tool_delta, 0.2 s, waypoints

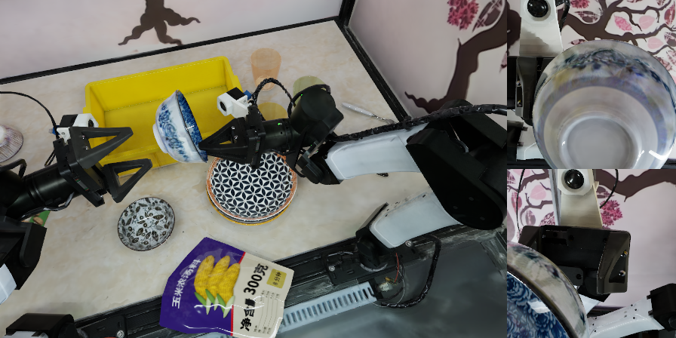R -77 470 313, -96 -11 -26, -10 99 -7, 4. L -183 426 274, 89 -5 45, -8 -100 4, 75. Camera 711, 0 87 50, 100 0 0

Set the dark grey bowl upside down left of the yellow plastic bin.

R501491501502500497496 L498517519491497507501
